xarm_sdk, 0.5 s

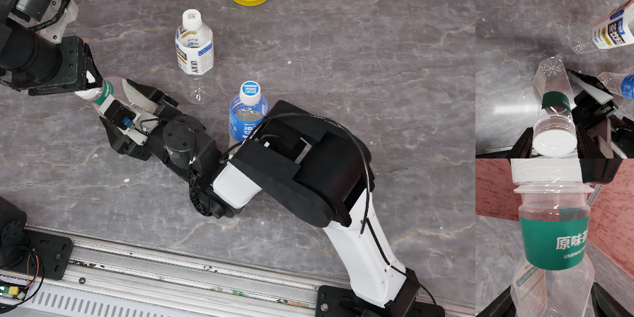R 248 167 117, 53 85 -4, 78 -47 42, 68. L 220 198 208, 33 -25 -91, 9 -95 29, 40. Camera -171 -105 847, 44 8 -90, 18 -98 1
right.set_servo_cartesian([248.2, 167.1, 116.6, 94.9, -65.4, 143.3])
right.set_gripper_position(637)
left.set_servo_cartesian([219.5, 197.7, 208.0, 162.5, -16.9, 10.5])
left.set_gripper_position(376)

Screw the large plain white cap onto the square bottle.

right.set_servo_cartesian([246.5, 167.9, 128.1, 89.9, -65.4, 148.3])
right.set_gripper_position(411)
left.set_servo_cartesian([216.1, 196.4, 201.9, 184.0, -22.7, -48.3])
left.set_gripper_position(362)
